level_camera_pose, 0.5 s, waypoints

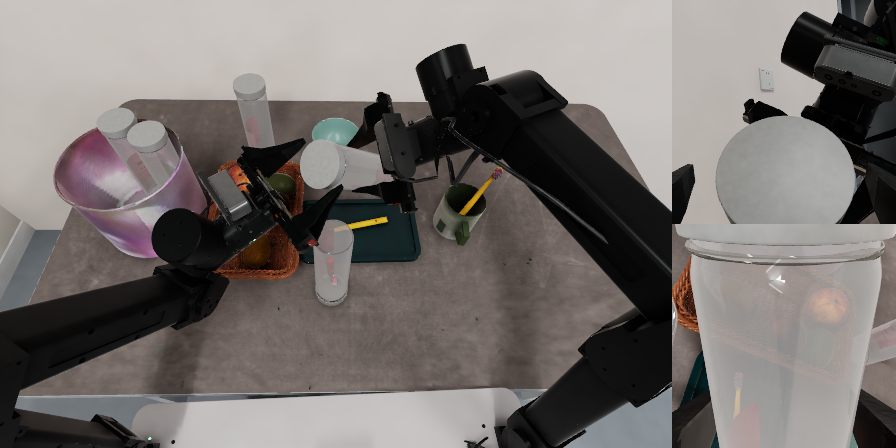R 41 424 363, -71 68 17, -21 -44 87, 61. L -17 374 320, 79 -34 51, 57 9 -82, 87. Camera 700, 2 85 53, 100 -2 0
R510606341429568517479456587061 L496594330579466551557509418087

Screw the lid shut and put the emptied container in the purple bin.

R510606341429568517479456587021 L499593331578467553558510419088
